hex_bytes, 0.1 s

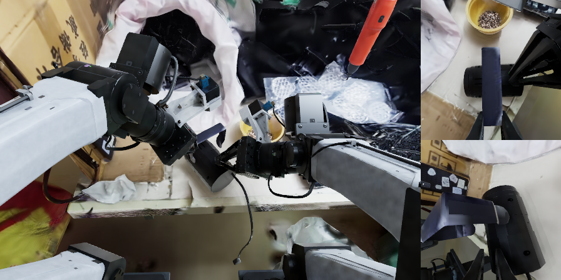R 29 463 316, -77 55 33, 63 73 25, 15. L -37 414 320, 43 84 33, 57 3 -82, 20. Camera 552, 1 78 62, 100 -1 0

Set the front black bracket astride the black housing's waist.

800800800800800800D588008008007FE7FA7FBFFF
